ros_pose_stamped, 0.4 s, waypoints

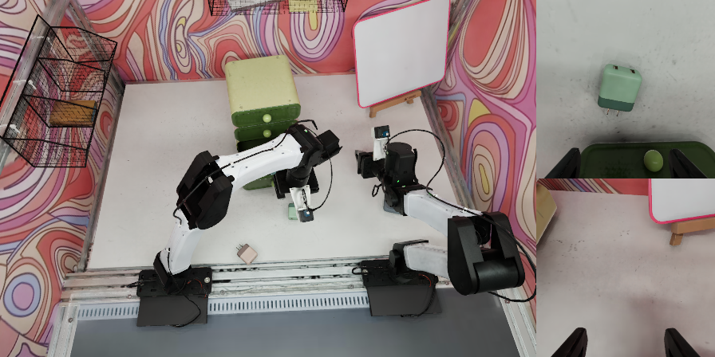R 335 -261 101, 86 12 -50, 13 -99 -1, 58. L 213 -30 90, 0 7 -100, -16 99 6, 68. Camera -188 39 933, 47 0 -88, -4 -100 -2
right_pose: {position: {x: 0.3351, y: -0.2612, z: 0.1010}, orientation: {x: -0.864, y: -0.056, z: -0.500, w: 0.037}}
right_gripper: {position: 0.0578}
left_pose: {position: {x: 0.2135, y: -0.0297, z: 0.0904}, orientation: {x: -0.080, y: 0.996, z: 0.033, w: 0.001}}
left_gripper: {position: 0.0677}

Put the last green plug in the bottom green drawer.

right_pose: {position: {x: 0.3350, y: -0.2612, z: 0.1010}, orientation: {x: -0.864, y: -0.056, z: -0.500, w: 0.037}}
right_gripper: {position: 0.0586}
left_pose: {position: {x: 0.1982, y: -0.0428, z: 0.0736}, orientation: {x: -0.075, y: 0.997, z: 0.008, w: -0.004}}
left_gripper: {position: 0.0676}
